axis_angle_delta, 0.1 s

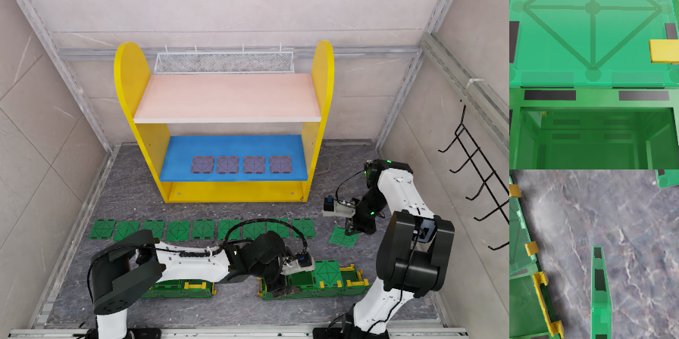R 269 -327 124, -13 28 -95, 95 -23 -20, 6. L 156 -165 79, 3 -75 -66, -100 -4 0, 81. Camera -123 -52 888, 64 0 -77, -1 -100 -1

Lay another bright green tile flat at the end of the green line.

right position: 3.3 1.0 -1.4; rotation: 0.37 0.18 -0.91 28.4; gripper: 0.0
left position: 0.0 0.0 0.0; rotation: 0.95 0.30 0.12 0.1; gripper: 6.8
